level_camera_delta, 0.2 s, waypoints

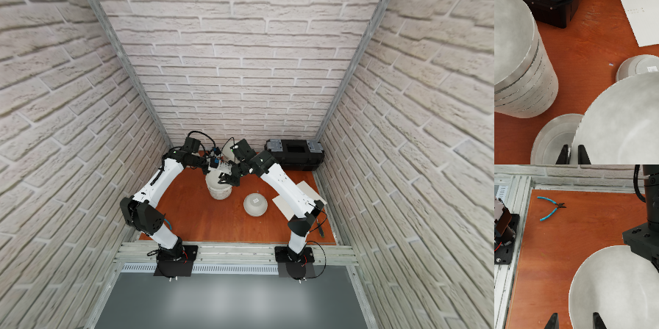R -112 528 349, -75 66 3, -1 -6 100, 23. L -154 610 490, 66 69 31, 40 3 -91, 6. Camera 877, 1 77 64, 100 -1 0

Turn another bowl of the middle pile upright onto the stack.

R517484550495513525501 L485458529502465493494
